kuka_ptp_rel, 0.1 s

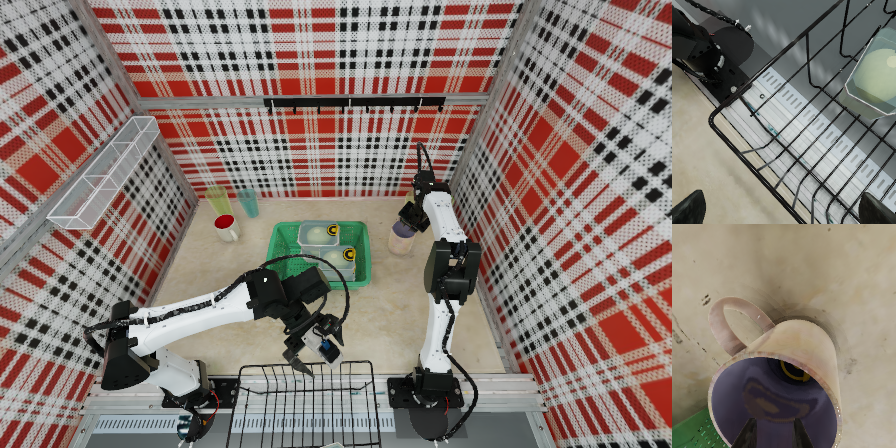R joints -4 124 117 -66 -6 37, 488 -323 128, 30 7 -95, -61 -75 -25, 22. L joints -65 89 79 -61 39 63, 42 -42 196, -46 -49 -74, -71 71 -3, 91. Camera -123 -72 866, 65 1 -76, 0 -100 -1

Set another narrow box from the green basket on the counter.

R: PTP_REL {A1 0.41, A2 -5.34, A3 -6.42, A4 1.81, A5 -0.89, A6 -1.10}
R: GRIP(22.3)
L: PTP_REL {A1 3.92, A2 2.01, A3 2.47, A4 -0.42, A5 -0.22, A6 0.20}
L: GRIP(89.7)
